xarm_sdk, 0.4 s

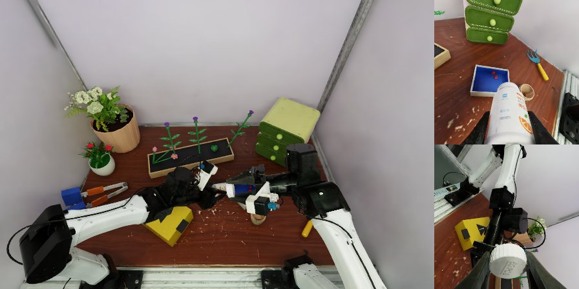R 163 -100 356, 2 98 -22, 61 16 78, 40. L 254 -62 181, 38 -79 -48, -75 -57 34, 42. Camera -113 -69 877, 64 2 -77, 0 -100 -2
right.set_servo_cartesian([163.2, -99.7, 355.8, 105.8, -36.2, 169.6])
right.set_gripper_position(387)
left.set_servo_cartesian([253.7, -61.8, 180.7, 144.6, -54.3, -23.1])
left.set_gripper_position(405)

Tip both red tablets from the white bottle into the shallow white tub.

right.set_servo_cartesian([163.2, -99.7, 355.7, 105.8, -36.2, 169.6])
right.set_gripper_position(277)
left.set_servo_cartesian([215.2, -32.8, 248.7, 107.3, -67.1, -0.1])
left.set_gripper_position(304)
